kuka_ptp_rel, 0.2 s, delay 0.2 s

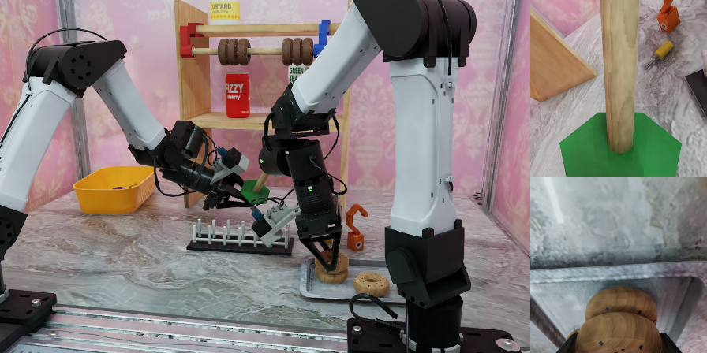R joints 42 95 54 -59 11 -46, 192 -182 42, 0 -26 -97, 100 -2 0, 55. L joints -22 124 68 18 50 65, 412 -5 65, 18 -90 -40, -86 6 -51, 20. Camera -508 -185 358, 96 15 -25, 16 -99 0

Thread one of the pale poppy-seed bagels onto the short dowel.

R: PTP_REL {A1 -0.07, A2 -2.10, A3 4.34, A4 -5.27, A5 -0.18, A6 0.79}
R: GRIP(42.9)
L: GRIP(7.7)
